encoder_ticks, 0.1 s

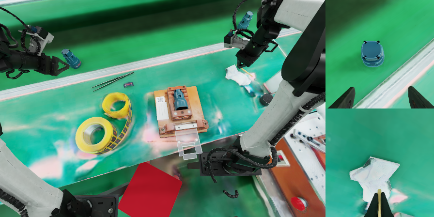R joints -14 118 90 -60 0 -57, 346 -448 55, 3 -1 -100, 46 -89 3, 4. L joints 26 130 106 -41 29 42, 538 272 80, 45 -41 -79, -62 -78 5, 75. Camera 51 -18 559, 36 -11 -93, -28 -96 1
1883,3392,3076,1363,2043,1396,4,2343,3532,3255,1583,2379,2524,75

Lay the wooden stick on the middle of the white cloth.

1883,3424,3070,1387,2026,1386,0,2348,3522,3285,1598,2392,2510,76
